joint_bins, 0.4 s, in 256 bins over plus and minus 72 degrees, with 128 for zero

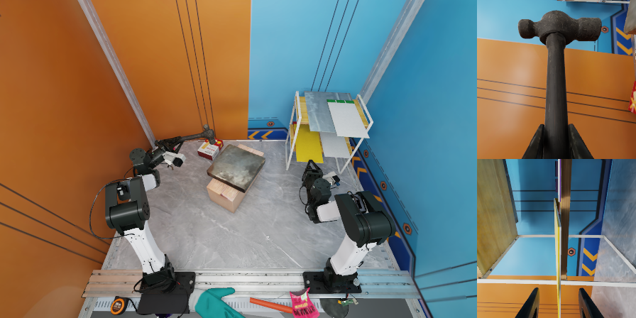R joints 7 102 28 74 13 90, 440 -287 166, 99 -11 0, 0 0 -100, 36. L joints 16 113 64 66 61 70, 501 294 270, 69 -71 14, 3 -17 -99, 21. Camera -108 28 879, 63 1 -77, 0 -100 -1

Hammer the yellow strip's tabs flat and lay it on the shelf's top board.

127 134 134 128 126 128 84 128 128 128 128 128 128 0
